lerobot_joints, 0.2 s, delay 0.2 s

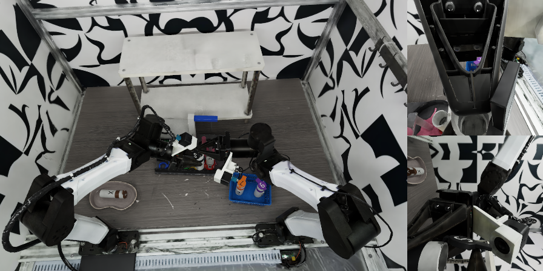R joints 28 70 33 37 -59 -90, 213 -25 281, 4 100 -1, 0 0 100, 0. L joints -36 83 53 -9 57 34, 210 -19 214, -14 -93 -35, -99 14 2, 33. Camera -144 -34 933, 53 -1 -85, -5 -100 -2
{"right_j1.pos": 27.8, "right_j2.pos": 70.0, "right_j3.pos": 32.7, "right_j4.pos": 37.0, "right_j5.pos": -59.3, "right_j6.pos": -90.1, "right_grip.pos": 0, "left_j1.pos": -36.2, "left_j2.pos": 83.3, "left_j3.pos": 52.8, "left_j4.pos": -9.3, "left_j5.pos": 57.1, "left_j6.pos": 33.9, "left_grip.pos": 34}

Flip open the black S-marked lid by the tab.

{"right_j1.pos": 35.2, "right_j2.pos": 67.1, "right_j3.pos": 31.2, "right_j4.pos": 29.4, "right_j5.pos": -54.4, "right_j6.pos": -90.6, "right_grip.pos": 0, "left_j1.pos": -36.2, "left_j2.pos": 83.1, "left_j3.pos": 52.7, "left_j4.pos": -8.8, "left_j5.pos": 56.5, "left_j6.pos": 33.5, "left_grip.pos": 19}
